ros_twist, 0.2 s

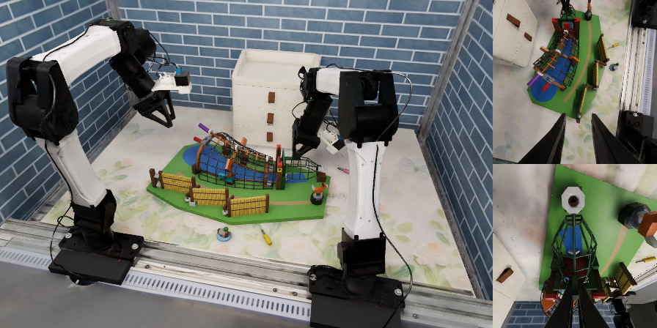R 352 -139 113, -4 26 -96, -99 -15 0, 7. L 251 196 249, 7 -49 -87, -99 -16 1, 37. Camera -467 -153 704, 77 15 -62, 20 -98 0

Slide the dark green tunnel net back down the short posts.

right_twist: {linear: {x: 0.000, y: 0.000, z: -0.022}, angular: {x: 0.00, y: 0.00, z: 0.00}}
right_gripper: {position: 0.000}
left_twist: {linear: {x: 0.000, y: 0.000, z: 0.000}, angular: {x: 0.00, y: 0.00, z: 0.00}}
left_gripper: {position: 0.037}
